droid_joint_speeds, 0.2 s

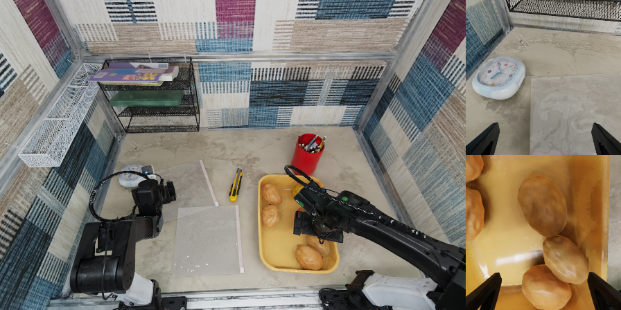R joints 39 68 51 -64 10 51, 186 -193 113, 23 -4 -97, -22 -98 -1, 94. L joints 1 87 27 32 -11 -5, 390 339 83, 86 20 -47, 22 -98 -1, 94. Camera -133 73 885, 64 -3 -77, -4 -100 0

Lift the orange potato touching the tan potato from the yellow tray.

[0.14, 0.14, 0.12, -0.25, -0.27, 0.22, 0.00, 0.00, 0.00, 0.00, 0.00, 0.00, 0.00, 0.00]
